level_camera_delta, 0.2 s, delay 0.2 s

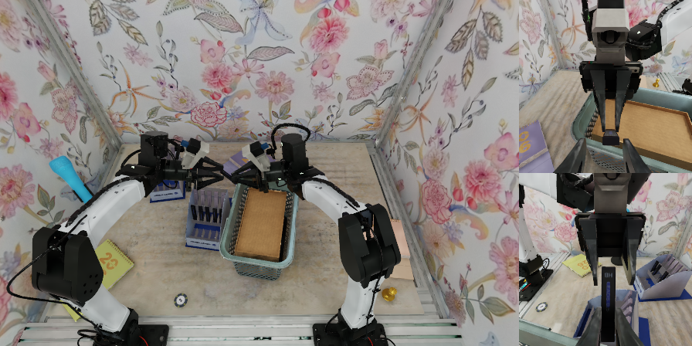R -74 617 487, -99 10 -8, -8 3 100, 12. L -119 599 489, 97 21 10, 10 -2 -99, 34. Camera 884, -1 78 63, 100 1 0

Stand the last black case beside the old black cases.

R498498500502501501496 L502495494501501498501
